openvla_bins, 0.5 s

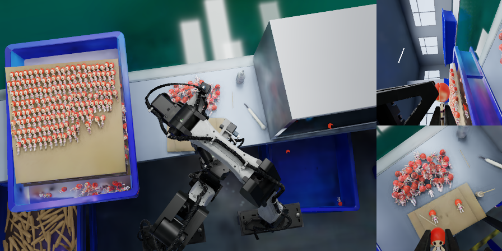R 19 -38 1265, 21 -22 95, 88 47 -9, 16. L 12 -9 1275, -47 -85 24, -2 28 96, 5. Camera 1413, 0 -23 -97

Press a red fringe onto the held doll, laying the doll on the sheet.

128 127 128 129 128 128 68 129 127 129 128 128 128 0
